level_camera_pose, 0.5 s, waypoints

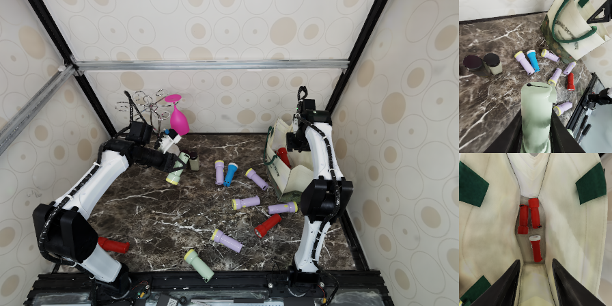R 277 656 574, 7 94 33, 100 -6 -3, 50. L -179 646 479, 67 70 26, 69 -44 -58, 36. Camera 878, 1 77 64, 100 -1 0
R569664393507594533600494497050 L455661370567570526569456442036

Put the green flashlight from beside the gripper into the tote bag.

R566655387503594534600499495049 L456657370569566530567458439020
